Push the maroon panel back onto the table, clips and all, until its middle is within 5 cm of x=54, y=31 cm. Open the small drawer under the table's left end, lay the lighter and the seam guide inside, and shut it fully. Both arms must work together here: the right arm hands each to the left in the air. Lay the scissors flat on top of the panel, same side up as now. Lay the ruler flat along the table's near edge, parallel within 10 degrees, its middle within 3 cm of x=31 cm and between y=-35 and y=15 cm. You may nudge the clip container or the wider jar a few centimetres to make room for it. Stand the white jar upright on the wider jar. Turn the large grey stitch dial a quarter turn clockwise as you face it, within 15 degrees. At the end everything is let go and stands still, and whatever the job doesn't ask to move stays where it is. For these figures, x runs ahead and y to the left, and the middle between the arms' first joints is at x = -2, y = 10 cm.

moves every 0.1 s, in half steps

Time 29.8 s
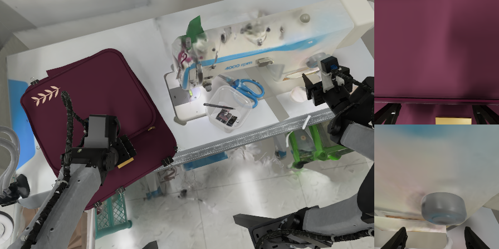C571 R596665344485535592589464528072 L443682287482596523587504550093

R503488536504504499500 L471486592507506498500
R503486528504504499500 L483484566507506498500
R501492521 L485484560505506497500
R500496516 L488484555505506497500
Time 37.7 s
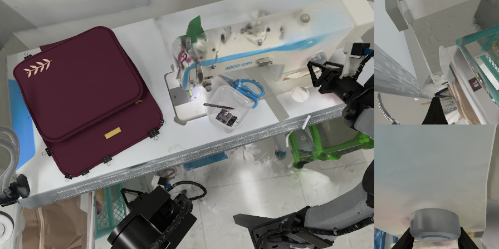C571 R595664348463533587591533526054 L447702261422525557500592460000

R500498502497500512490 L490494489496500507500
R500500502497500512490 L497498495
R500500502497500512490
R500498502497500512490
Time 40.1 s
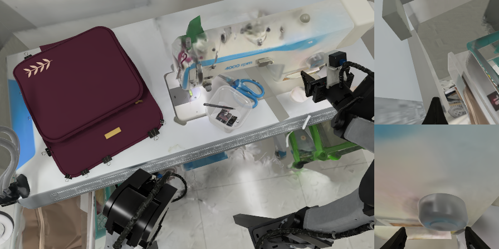C571 R595666346477535591593481530073 L440702271423520561492592461000

R508478508517506459500 L469490492
R509480515513506464500 L469490490
R507484520510508469500 L472490489499492504500
R507484520509508473500 L472490487499490504500
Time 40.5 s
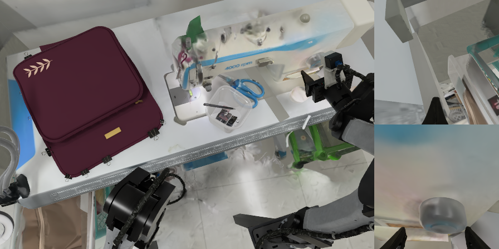C571 R595665346480533592591472530073 L440702272425521563493592461000

R506488518507508479500 L471490484499490506500
R507492514505508481500 L471490484499490506500
R507494514504508483500 L471490484499490506500
R505494512502506484500 L473490485500490506500
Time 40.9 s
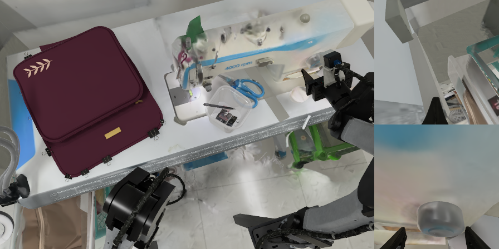C571 R595664347481532593591469529073 L440702272426522564493592461000

R505496512501506486500 L473490485500488506500
R505496512501506486500 L473490485500488506500
R506496510501506488500 L473490485500488506500
R506498510501506490500 L473490485500488506500
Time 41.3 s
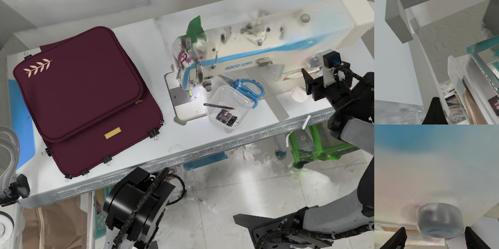C571 R595663347482532593590467529073 L440702272426522564493592461000

R504498509501506490500 L473490485500488506500
R506498510501506490500 L473490485500488506500
R506498508501506490500 L473490485500488506500
R504498507501506490500 L473490485500488506500
R504498507501506490500 L473490485500488506500
R504500507501506490500 L473490485500488506500
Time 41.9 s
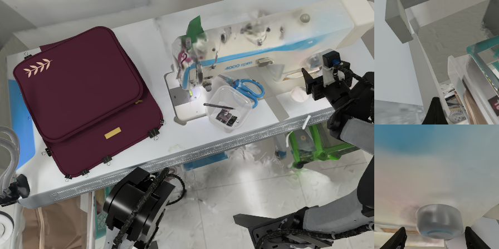C571 R595663348483532593590466528073 L440702272426522564493592461000

R504500507500506492500 L473490485500488506500
R505502503498504493500 L473490485500488506500
R506502501 L473490485500488506500
R506504500 L473490485500488506500
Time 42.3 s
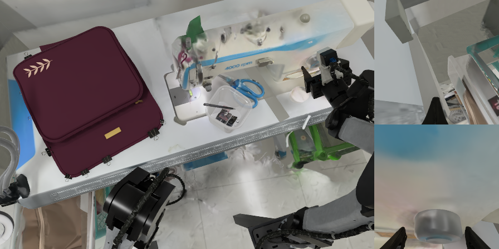C571 R595663349485532594589462527073 L440702272426522564493592461000

R505504497 L473490485500488506500
R503504497 L473490485500488506500
R503504497 L473490485500488506500
R503504497 L473490485500488506500
R503504497 L473490485500488506500
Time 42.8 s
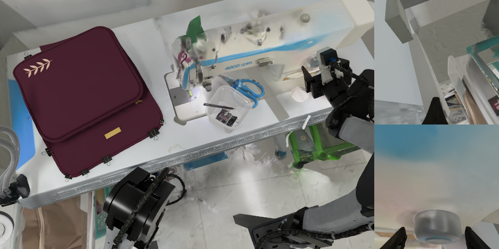C571 R596663349485532594589462527073 L440702272426522564493592461000

R503504497 L473490485500488506500
R503504497 L473490485500488506500
R501504496500500502468 L471490474499486504500
R500504498500500502468 L472492464499486504500
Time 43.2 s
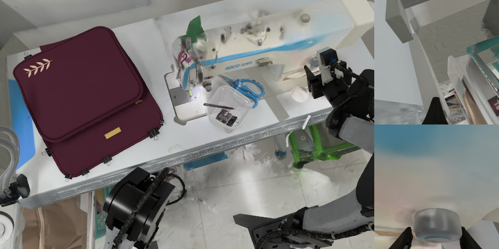C571 R596663349487533593589462526056 L440702272426522563494592461000

R498500500501498502483 L471492453498484501500
R492500498501496504489 L471492443495484503500
R490500498498496516489 L472490439493482504500
R490500498493496527489 L473490435490482508500
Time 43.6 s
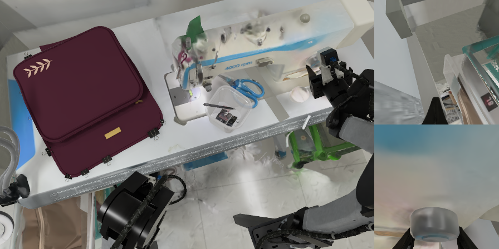C571 R597663349487533593589462525053 L441702270426526562501593462000

R490500498490496539490 L473488435489482510500
R490500498488496548490 L472488433489484512500
R490502499487496550490 L471488435490484514500
R490500499487498552490 L471488435490484516500
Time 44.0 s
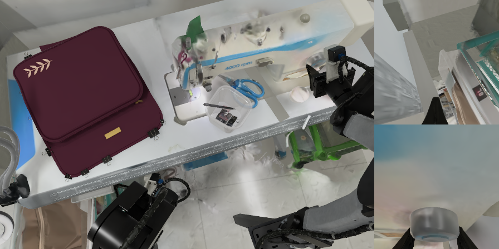C571 R596663349483535592593476527053 L442702266426530560506592462000

R492500498488498555490 L472486433488486515500
R492500498488498555490 L472486431486486515500
R492500500488498557490 L472486431484488515500
R492500500488498557490 L474486433484488515500
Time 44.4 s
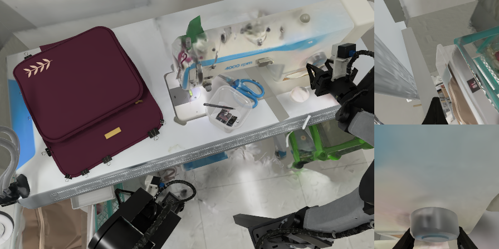C571 R596664348474536590596500527053 L443702261423531556510592463000

R494500500486498556490 L482486442482490514500
R494500500486500556490 L490486450482492514500
R494500500489500543490 L488488458482494514500
R496500501493500535490 L494492466485496511500
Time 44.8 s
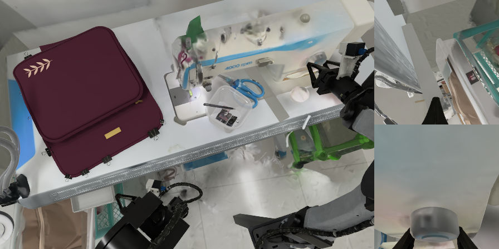C571 R595664348468535588594520527053 L444700257421530553508592461000

R496500501495500530490 L500496475486496507500
R496500501493500529490 L503498478484496504500
R496500501493500527490 L508500484485496502500
R496500501494500525490 L510502484485496500500
